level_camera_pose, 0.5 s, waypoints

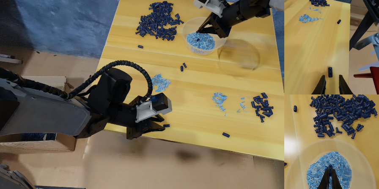R 195 497 486, -57 78 26, 42 1 91, 7. L 46 532 172, 84 55 -4, 2 -11 -99, 24. Camera 557, -1 90 44, 100 1 0
R549624371443578526542501591007 L511633293584555496502489401024

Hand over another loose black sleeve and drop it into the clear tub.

R549627371442578526542502591018 L512633293584555497503489401025
